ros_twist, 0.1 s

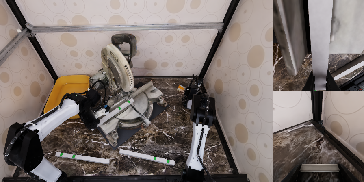R 588 -495 12, 76 -50 -41, -56 -83 -1, 65. L 266 171 120, 3 -3 -100, -77 -64 -1, 20. Camera -129 -65 882, 64 0 -77, -1 -100 -1

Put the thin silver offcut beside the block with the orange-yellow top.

right_twist: {linear: {x: 0.000, y: 0.000, z: 0.000}, angular: {x: 0.02, y: -0.03, z: -0.02}}
right_gripper: {position: 0.083}
left_twist: {linear: {x: 0.000, y: 0.000, z: 0.000}, angular: {x: 0.00, y: 0.00, z: 0.00}}
left_gripper: {position: 0.000}
